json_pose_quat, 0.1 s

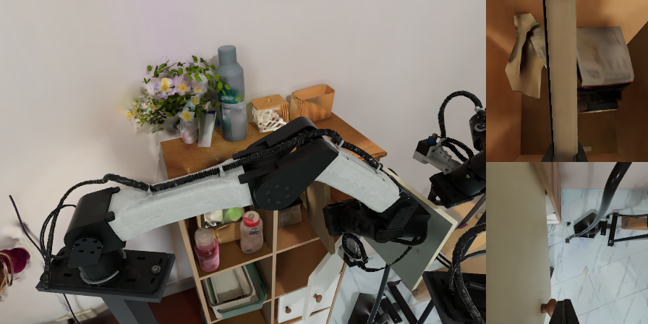R 254 -320 228, 34 18 -92, 44 -90 -1, 0. L 273 -104 155, 74 35 -58, -40 91 4, 11. Camera -236 31 698, 79 12 -60, 11 -99 -5
{"right": {"position": [0.254, -0.320, 0.228], "rotation": [0.050, -0.955, -0.222, -0.192], "gripper": 0.000}, "left": {"position": [0.273, -0.104, 0.155], "rotation": [0.444, -0.174, 0.872, 0.113], "gripper": 0.011}}

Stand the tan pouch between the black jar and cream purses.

{"left": {"position": [0.307, -0.090, 0.149], "rotation": [0.473, -0.186, 0.851, 0.129], "gripper": 0.000}}
